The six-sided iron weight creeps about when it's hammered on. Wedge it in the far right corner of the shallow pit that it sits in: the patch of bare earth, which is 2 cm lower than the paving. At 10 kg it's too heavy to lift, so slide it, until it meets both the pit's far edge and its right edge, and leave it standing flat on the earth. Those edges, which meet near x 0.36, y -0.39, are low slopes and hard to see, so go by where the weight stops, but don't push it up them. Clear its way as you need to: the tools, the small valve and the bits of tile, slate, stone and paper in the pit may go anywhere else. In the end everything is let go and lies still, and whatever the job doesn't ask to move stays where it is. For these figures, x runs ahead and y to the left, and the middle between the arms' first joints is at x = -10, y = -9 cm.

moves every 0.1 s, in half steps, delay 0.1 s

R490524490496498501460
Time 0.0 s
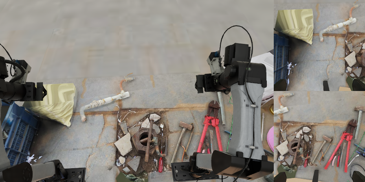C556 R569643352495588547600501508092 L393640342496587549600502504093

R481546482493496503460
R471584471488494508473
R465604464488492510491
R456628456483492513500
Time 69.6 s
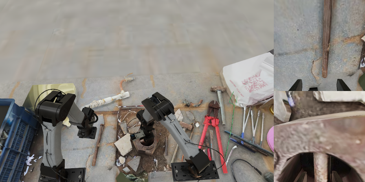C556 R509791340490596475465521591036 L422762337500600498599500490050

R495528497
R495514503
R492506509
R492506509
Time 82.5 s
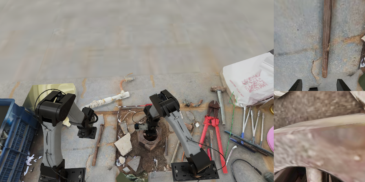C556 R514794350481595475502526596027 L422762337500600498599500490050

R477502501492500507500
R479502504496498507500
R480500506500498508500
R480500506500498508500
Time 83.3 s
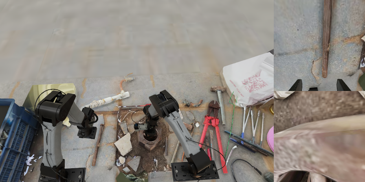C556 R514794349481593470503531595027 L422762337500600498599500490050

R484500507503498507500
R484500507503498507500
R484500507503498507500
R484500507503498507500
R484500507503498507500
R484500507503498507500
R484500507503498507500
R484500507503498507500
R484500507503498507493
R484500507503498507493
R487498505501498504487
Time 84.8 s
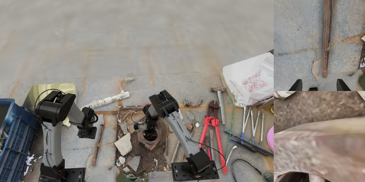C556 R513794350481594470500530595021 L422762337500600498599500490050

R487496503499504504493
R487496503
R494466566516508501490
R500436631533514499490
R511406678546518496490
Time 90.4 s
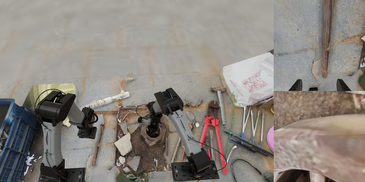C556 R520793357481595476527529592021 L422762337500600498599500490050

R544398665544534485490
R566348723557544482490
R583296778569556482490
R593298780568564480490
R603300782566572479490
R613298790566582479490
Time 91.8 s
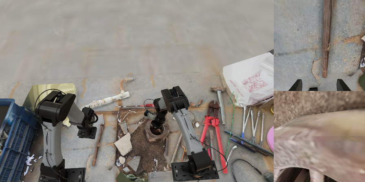C556 R528792363479595477558531575021 L422762337500600498599500490050

R636300779565578475490
R639300777565576475490
R643300776565578475490
R639298777564576477490
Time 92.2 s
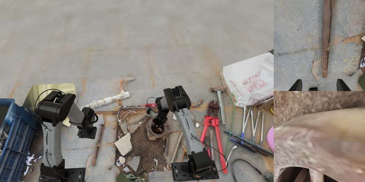C556 R530792366478595477567532567022 L422762337500600498599500490050

R635296777564576479490
R624290776563574483490
R611286774564570489490
R601282771562566495490
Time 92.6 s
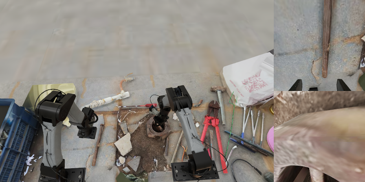C556 R532791369476595479576532556022 L422762337500600498599500490050

R589276769561564501490
R557344699553526493490
R529412629544490485490
R496464554526478495490
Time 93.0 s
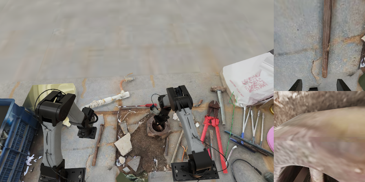C556 R532791370475595479577532555022 L422762337500600498599500490050

R461514479509466506490
R466512485507472506490
R472510488507478504490
R473508490507478504490
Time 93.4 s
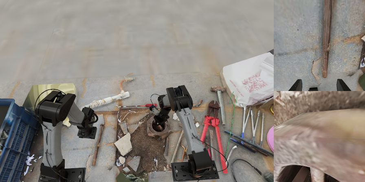C556 R532791370476595479575532559021 L422762337500600498599500490050

R474508488507478504490
R473508490507478504490
R474508488507478504490
R473508490507478504490
R474508488507478504490
R474508488507478504490
R474508488507478504490
R474508488507478504490
R474508488507478504490
R474508488507478504490
R491498504509492496490
R508486518513508488490
R540442578527520481490
R570396640538532475490
R601348686547544473490
R628298730558554469490
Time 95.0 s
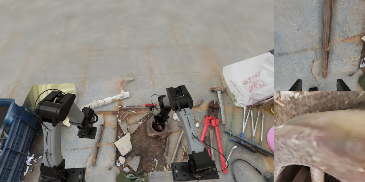C556 R532791370476595481575531558021 L422762337500600498599500490050

R632300731557558471490
R635302736557562471490
R641302739557568471490
R646302742557572471490
R654302744555576471490
R659302747555580471490
R665302750555584471490
R669304751557584471490
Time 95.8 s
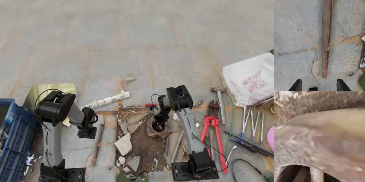C556 R532791370476595480577531556022 L422762337500600498599500490050

R671304752557584471490
R674304754557582471490
R610356692548546478490
R545406631538510484490
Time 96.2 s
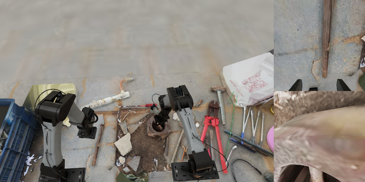C556 R532791370474595480579533552022 L422762337500600498599500490050

R516458559521496490490
R486508491504484499490
R489506494504484499490
R496502499507488497490
R496502499505490497490
R496502499505490497490
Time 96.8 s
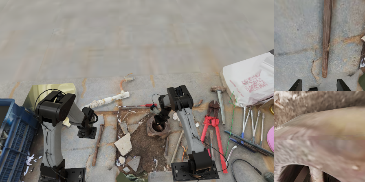C556 R532791370474595480578532554022 L422762337500600498599500490050

R496502499505490497490
R496502499505492497490
R498502500505492497490
R496502499505492497490
R496502499505492497490
R496502499505492497490
R496502499505492497490
R496502499505492497490
R496502499505492497490
R498502498503498497514
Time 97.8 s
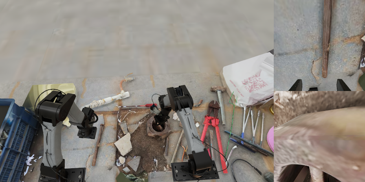C556 R532791370474595480578532554022 L422762337500600498599500490050

R499500496500502498512
R505480497500502498508
R520464504
R527438510
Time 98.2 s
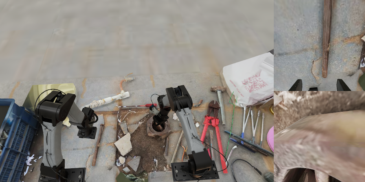C556 R530791370474594480577533555033 L422762337500600498599500490050

R532414513
R532388521
R527372524
R525362526506500499500
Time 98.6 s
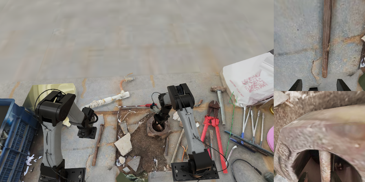C556 R531780371473594480577533554033 L422762337500600498599500490050

R530360515
R531380507
R529402506505500495500
R531436499503500495500
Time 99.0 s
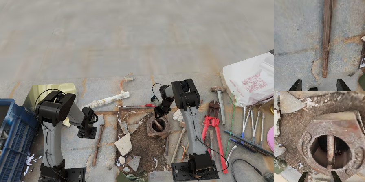C556 R531763374472594482577533554033 L422762337500600498599500490050

R533460491499500494500
R533472489499500494500
R533474491499500494500
R532474493499500494500
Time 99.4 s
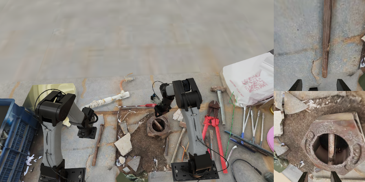C556 R531762373472594481577534554033 L422762337500600498599500490050

R532472495501500494500
R528476502503500495500
R520482504503498495500
R512492503501498494500
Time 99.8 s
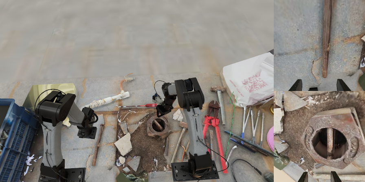C556 R534758373473595482578533554033 L422762337500600498599500490050

R505500497
R503502497
hold
hold
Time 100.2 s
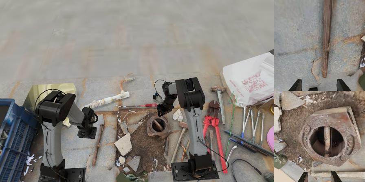C556 R535758373475595482578531554033 L422762337500600498599500490050

hold
hold
hold
hold
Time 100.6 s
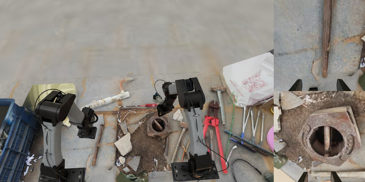C556 R535758373475595482578531554033 L422762337500600498599500490050

hold
hold
hold
hold
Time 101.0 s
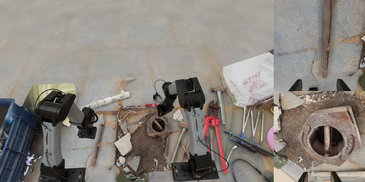C556 R535758373475595482578531554033 L422762337500600498599500490050

hold
hold
hold
hold
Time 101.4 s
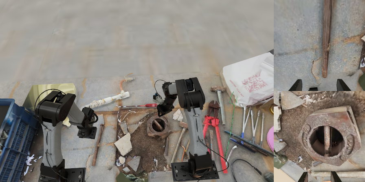C556 R535758373475595482578531554033 L422762337500600498599500490050

done
